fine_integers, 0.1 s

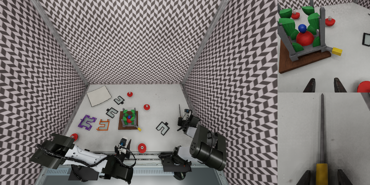R 287 -433 17, 69 -15 -71, -21 -98 0, 38. L 97 23 112, 88 -33 -35, -35 -94 1, 26. Camera -45 -55 799, 63 1 -77, 0 -100 -1
28721,-43270,1733,28162,-3002,11700,3777,9716,2310,11180,23818,-4261,16549,2575

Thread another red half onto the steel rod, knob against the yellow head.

28949,-43076,1042,28211,-3032,11582,3784,9724,2317,11190,23834,-4278,16536,2618
